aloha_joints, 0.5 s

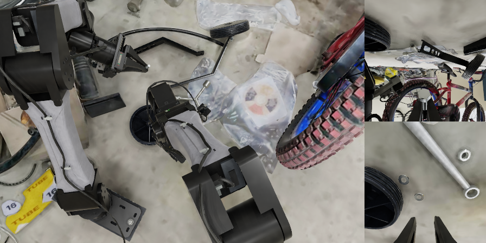R joints 52 121 70 -38 -2 67, 210 99 52, -4 4 -100, -27 -96 -3, 26. L joints 33 131 83 -66 54 -61, 348 260 115, 23 -81 -54, 96 29 -1, 7. Camera 90 17 851, 23 11 -97, 45 -89 0
[0.580, 2.289, 1.450, -1.145, 0.946, -1.066, 0.08, 0.907, 2.105, 1.216, -0.659, -0.041, 1.174, 0.28]

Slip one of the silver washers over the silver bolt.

[0.580, 2.289, 1.450, -1.145, 0.946, -1.066, 0.00, 0.926, 2.209, 1.259, -0.618, 0.004, 1.195, 0.28]
